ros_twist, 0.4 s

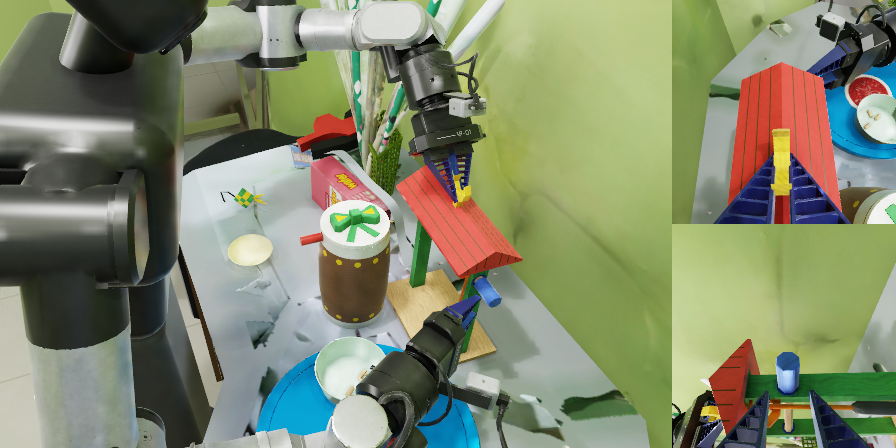R 473 -138 212, 84 55 0, 0 0 -100, 35. L 488 10 313, 10 -76 -64, -99 -14 1, 12. Camera 169 -611 851, 14 73 -67, 98 -19 0

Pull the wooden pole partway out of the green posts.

right_twist: {linear: {x: 0.026, y: 0.019, z: -0.002}, angular: {x: 0.00, y: 0.02, z: 0.02}}
right_gripper: {position: 0.036}
left_twist: {linear: {x: 0.000, y: 0.000, z: 0.000}, angular: {x: 0.00, y: 0.00, z: 0.00}}
left_gripper: {position: 0.000}
